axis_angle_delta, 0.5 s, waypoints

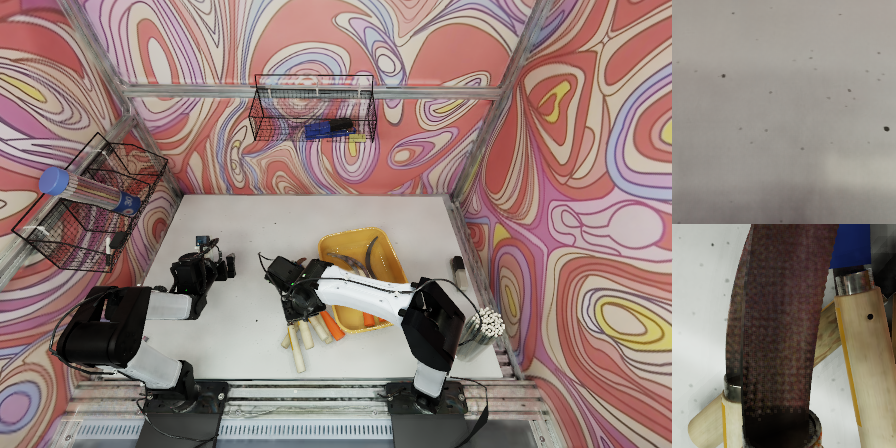R 185 23 119, 13 21 -97, 37 -92 -15, 21. L 383 307 85, 89 4 -45, 4 -100 0, 93. Camera -139 -72 883, 64 0 -77, 0 -100 0

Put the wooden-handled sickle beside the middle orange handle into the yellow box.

right position: 6.5 -10.3 1.9; rotation: -0.99 0.08 0.08 11.0; gripper: 0.0
left position: 0.0 0.0 0.0
